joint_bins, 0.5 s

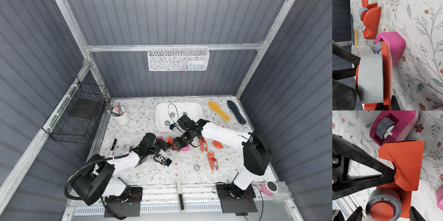R joints 44 99 72 -45 -23 11, 224 9 119, -7 49 -87, 58 -68 -44, 54. L joints -36 77 25 18 23 104, 243 49 93, 37 -76 -53, -26 46 -85, 9. Camera -121 66 886, 63 0 -77, -2 -100 -1

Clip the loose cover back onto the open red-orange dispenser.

104 113 128 93 140 113 144 128 128 128 128 128 128 0
